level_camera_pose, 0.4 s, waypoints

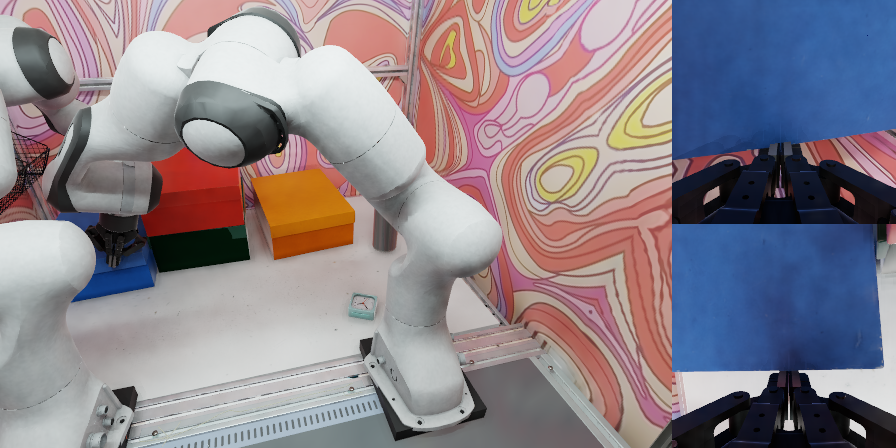R -527 526 715, -38 92 0, 91 38 16, 1. L -678 524 1046, -38 92 8, -88 -33 -35, 1. Camera 644, 0 52 86, 100 0 0
R368631429462592500591538516001 L331631511462592508412467465001

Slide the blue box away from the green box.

R364630431459591500590541515000 L332633501463593501414466462000
